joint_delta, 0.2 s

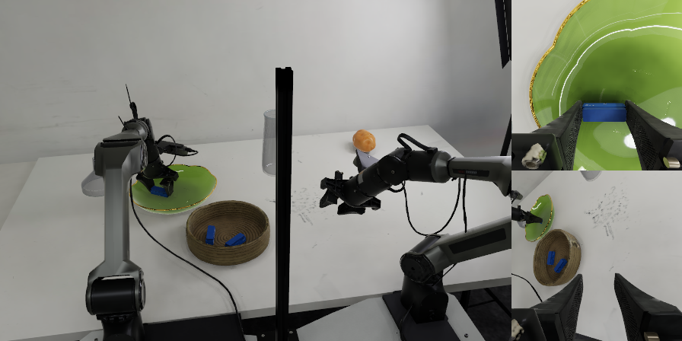R joints 33 48 -24 0 28 46, 197 -166 138, 56 37 -74, -5 -88 -48, 42. L joints -3 137 -115 -10 59 33, 532 244 21, 23 -13 -96, -52 -85 -1, 55. Camera -665 126 747, 86 -12 -50, -15 -99 -2

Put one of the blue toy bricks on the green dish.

R500500500500500500499 L504503496495504501488
